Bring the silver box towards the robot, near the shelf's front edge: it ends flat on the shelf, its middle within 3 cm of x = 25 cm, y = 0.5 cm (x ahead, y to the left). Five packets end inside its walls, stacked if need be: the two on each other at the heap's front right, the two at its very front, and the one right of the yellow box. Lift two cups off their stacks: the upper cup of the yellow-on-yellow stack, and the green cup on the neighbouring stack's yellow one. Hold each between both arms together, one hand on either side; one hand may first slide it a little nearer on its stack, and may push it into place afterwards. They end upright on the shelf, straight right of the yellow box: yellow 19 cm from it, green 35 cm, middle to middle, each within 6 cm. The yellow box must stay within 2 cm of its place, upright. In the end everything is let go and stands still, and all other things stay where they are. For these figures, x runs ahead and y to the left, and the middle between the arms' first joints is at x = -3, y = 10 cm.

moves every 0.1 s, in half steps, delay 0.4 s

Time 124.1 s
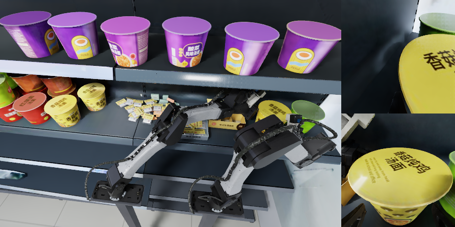C545 R616648383492518598600498509093 L606648409589532533535497407000

R509494477498502504500 L394386494516472467500
R502484454500500502500 L366398469509470477500
R504470428502504502500 L335422455502466492514
R509454409504508500500 L321434458498462498510
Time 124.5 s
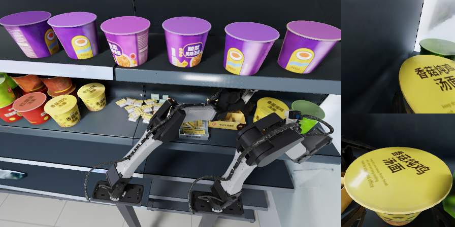C545 R616648387490518598599500510093 L602638411592511537537498407000

R507448407502522504500 L308468472493458510528
R499454414497532514500 L303504481485454521520
R496460430497534514500 L301526487483452527532
R501462442495534512500 L299540485482452531522
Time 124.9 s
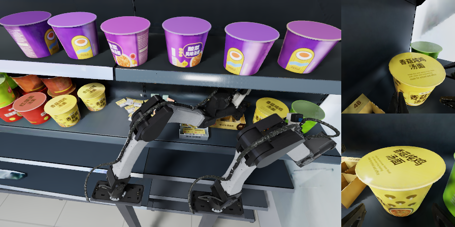C545 R616647381489517598599502511093 L586631397592508539540498408008

R510480459494526508500 L299540485484452531532
R514492469494522506500 L301540481484454529521
R515502483494514504500 L323534486485458525526
R518502491496510500500 L345532490487462523516
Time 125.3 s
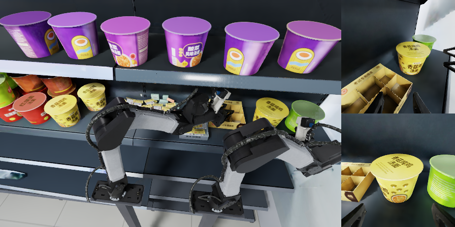C545 R616638369501515599600501499093 L559628385586517548549498413047

R518500493496510500500 L392526504493468516513
R518500491496510500500 L425526516495472510505
R517502489496510502500 L455520528498476508500
R517502489494510502500 L470512538500480506500
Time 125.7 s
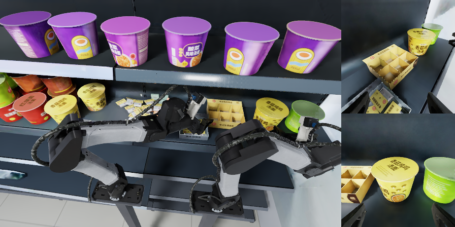C545 R616634367505514599600501495093 L534627376579526556559498419084

R517504489494510502500 L474506537502480504500
R517502489496510502500 L474506535502480504500
R519502489496512500500 L474504535502480502500
R519502489496512500500 L474502535502480502500
